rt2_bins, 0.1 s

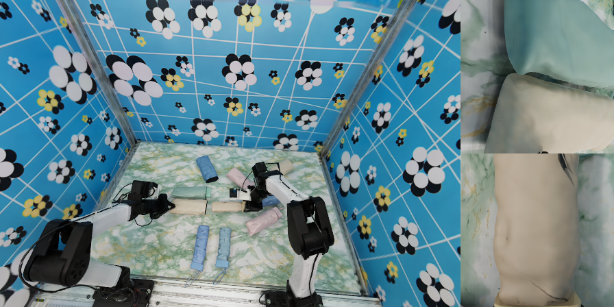R 341 -125 60, -2 40 -91, 100 4 0, 45. L 315 206 56, 43 -52 -74, 30 -69 66, 0. Camera -75 -69 874, 67 3 -74, 7 -100 2

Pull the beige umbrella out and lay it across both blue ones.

0 120 131 135 129 128 127 255 128 128 128 128 128 128 255
